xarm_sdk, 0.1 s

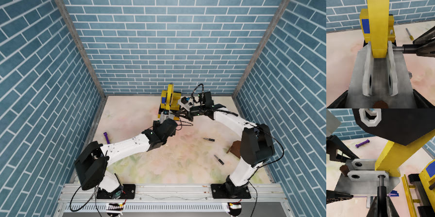R 376 -33 219, 15 89 -43, 98 -17 -1, 13. L 323 40 192, 83 -15 -53, -17 -99 0, 82. Camera -130 62 874, 64 -1 -77, 0 -100 1
right.set_servo_cartesian([376.5, -33.4, 218.8, -178.0, -64.7, 78.1])
right.set_gripper_position(123)
left.set_servo_cartesian([323.3, 39.6, 191.9, 179.5, -57.8, -9.4])
left.set_gripper_position(757)

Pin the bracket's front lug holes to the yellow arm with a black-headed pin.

right.set_servo_cartesian([378.6, -25.1, 219.9, -178.6, -64.3, 78.7])
right.set_gripper_position(0)
left.set_servo_cartesian([323.3, 39.6, 191.9, 179.4, -57.7, -9.3])
left.set_gripper_position(651)
